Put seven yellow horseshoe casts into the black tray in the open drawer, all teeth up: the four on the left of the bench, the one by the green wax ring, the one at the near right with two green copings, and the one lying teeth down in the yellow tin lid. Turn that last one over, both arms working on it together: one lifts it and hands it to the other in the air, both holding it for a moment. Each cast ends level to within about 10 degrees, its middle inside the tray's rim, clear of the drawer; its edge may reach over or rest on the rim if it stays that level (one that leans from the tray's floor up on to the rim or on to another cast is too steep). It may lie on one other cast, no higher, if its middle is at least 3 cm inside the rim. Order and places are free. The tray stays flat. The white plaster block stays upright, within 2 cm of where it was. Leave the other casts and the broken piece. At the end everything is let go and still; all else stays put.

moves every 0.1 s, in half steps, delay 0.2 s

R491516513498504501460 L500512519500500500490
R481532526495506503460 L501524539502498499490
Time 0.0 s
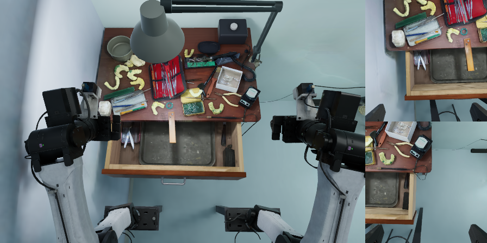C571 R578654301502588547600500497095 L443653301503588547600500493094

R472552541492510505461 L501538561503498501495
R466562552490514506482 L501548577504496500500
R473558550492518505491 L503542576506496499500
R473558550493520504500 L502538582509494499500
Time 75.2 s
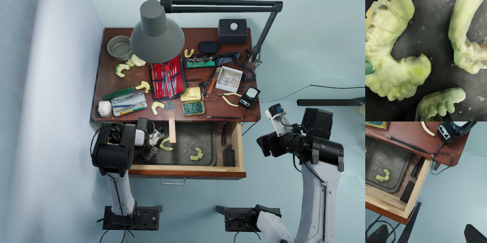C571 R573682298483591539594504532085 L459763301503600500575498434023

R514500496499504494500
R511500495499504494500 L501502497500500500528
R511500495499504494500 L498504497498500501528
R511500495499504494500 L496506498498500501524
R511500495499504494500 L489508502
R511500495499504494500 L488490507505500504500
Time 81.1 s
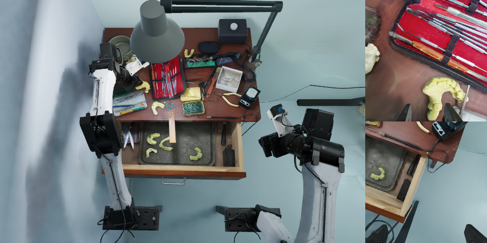C571 R574682298487591539595501530085 L453715372541586532556504418038

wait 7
L499518498497500499500
L499538498494500499500
L499538498494502499500
L498550497492502498500
L498550497493502497500
L499536498
L500528500496500498500
L502528499
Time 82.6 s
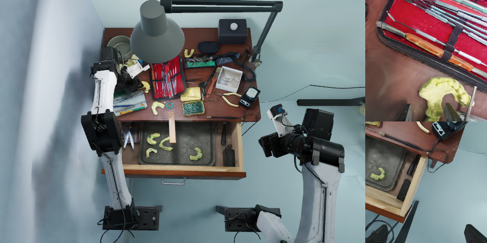C571 R574682298487591539595501530085 L452721371542586528556500417038

L502534496493500500500
L502530496494500499500
L502528496
L502526496494500499500
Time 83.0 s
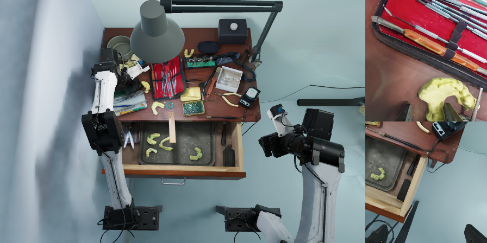C571 R574682298487591539595501530085 L452724371543586527556498417038

L503530493493500500500
L502532492493500500500
L502536492491500501500
L502536492491500501500
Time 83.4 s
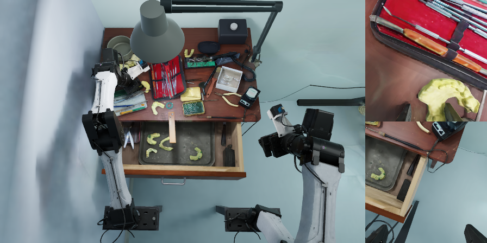C571 R574682298487591539595501530085 L452724372543586527556499417038

L502536492491500501500
L501534490492500503462
L500534488492500503462
L500536488491498501481
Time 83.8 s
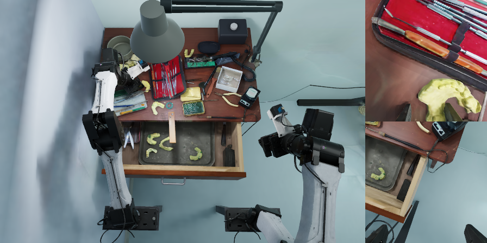C571 R574682298487591539595501530085 L453724372544586528556499417019

L499536487491498501481
L500536486489498502481
L499536484489498502490
L499536484489498502490
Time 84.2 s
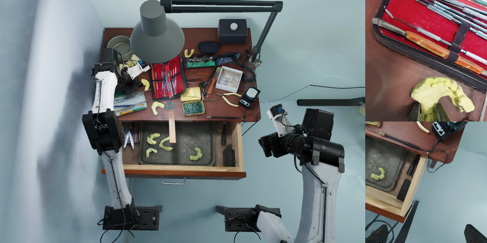C571 R574682298487591539595501530085 L453724372544585528555499417019

L499536484489498502490
L499536484489498502490
L499536484489498502490
L499536484489498502490
L499536484489498502490
L499536484489498502490
L499536484489498502490
L499536484489498505490
L499536484489498505490
L499510491493500504490
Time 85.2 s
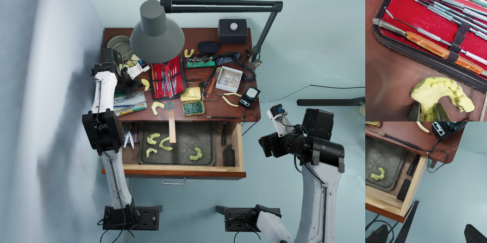C571 R574682298487591539595501530085 L453724372545585528555499417019

L497482499499500503490
L496456509504500502490
L497432518510500501490
L505414516510492501490
L517410504506484501490
L525428484502478499490
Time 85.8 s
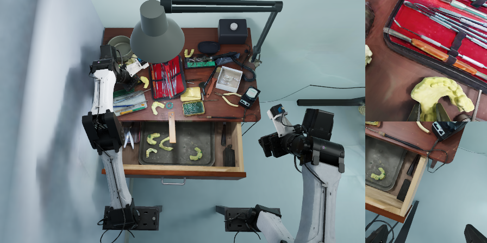C571 R574682298487591539595501530085 L452717375544584531556502417019

L527426476504474500490
L536430470510474501490
L535432480517472501490
L535446476518468503490
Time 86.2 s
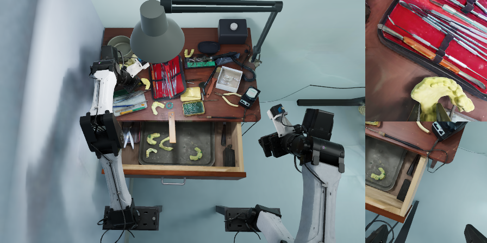C571 R574682298487591539595501530085 L456715367543586528563494423019

L535456469517464501490
L541454467515458502490
L548446472517452501490
L540440492517458501490
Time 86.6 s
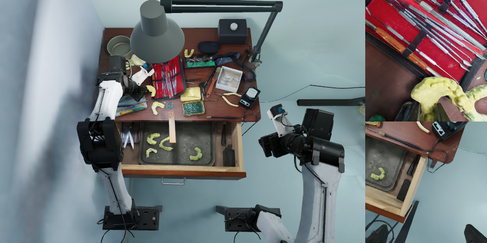C571 R574682298487591539595501530085 L463716356539587532573493432019

L541444491517454501490
L540450484514450500490
L533460477512454500490
L540458473511454498490
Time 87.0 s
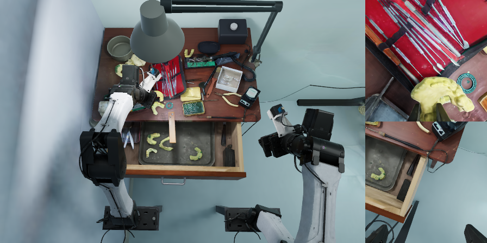C571 R574682298487591539595501530085 L471714349531587538584494446019

L537458472512450497490
L532462473511452498490
L538464467511450498490
L538466467512448497490
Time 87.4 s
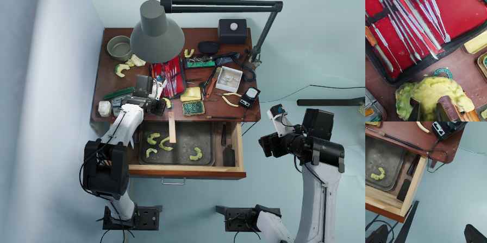C571 R574682298487591539595501530085 L480714339524588540592492461019

L533468470512450497490
L534472467512450497490
L535474469512446497490
L529476470512450497490
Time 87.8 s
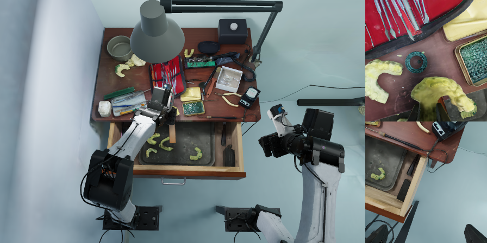C571 R574682298487591539595501530085 L488715331517589542597492478019

L531482466512448497490
L529488463512444497490
L523488469512450497490
L528496469512448497490
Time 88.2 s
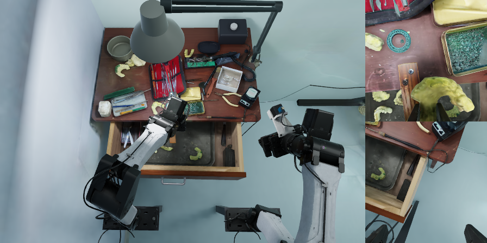C571 R574682298487591539595501530085 L496717323509590543600492496019

L526506470512444497490
L518510477512450500490
L522532475508450502490
L518546477507444503490
